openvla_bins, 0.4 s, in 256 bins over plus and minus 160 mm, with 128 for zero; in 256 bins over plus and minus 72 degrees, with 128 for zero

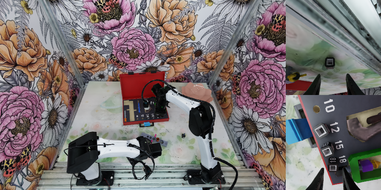R 106 129 942, -13 63 77, 14 -75 64, 32. L -49 352 783, -22 45 87, -77 47 -44, 43. Camera 881, 1 -65 -76

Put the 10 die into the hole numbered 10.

128 129 128 128 128 128 87 126 135 140 127 128 128 119
